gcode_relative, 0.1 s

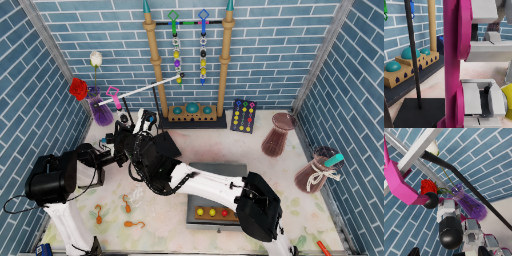R 353 198 346, 86 51 -3, 35 -63 -70, 50. L 415 229 143, 48 -88 -1, -88 -48 2, 20. Camera -89 -39 847, 65 3 -76, 1 -100 -3

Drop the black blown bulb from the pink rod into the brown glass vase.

T1 G91 G1 X4.2 Y2.2 Z0.2 A0.0 B0.0 C0.0 S50.5
T2 G91 G1 X0.0 Y0.0 Z0.0 A0.0 B0.0 C0.0 S10.1
